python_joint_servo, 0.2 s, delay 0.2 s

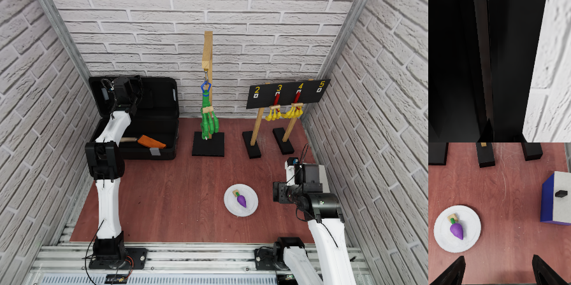R joints 1 42 54 -66 1 0, 195 -307 210, 57 -1 -82, -1 -100 1, 77. L joints 2 141 133 7 2 -90, 724 322 299, 100 0 -5, 5 0 100, 14. Camera -140 -39 904, 62 -1 -79, 0 -100 1
right.servo_j([0.020, 0.735, 0.935, -1.159, 0.020, 0.008])
right.gripper.move(0.077)
left.servo_j([0.030, 2.466, 2.318, 0.115, 0.033, -1.563])
left.gripper.move(0.014)

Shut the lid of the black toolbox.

right.gripper.move(0.078)
left.servo_j([0.031, 2.303, 2.009, 0.319, 0.033, -1.571])
left.gripper.move(0.008)
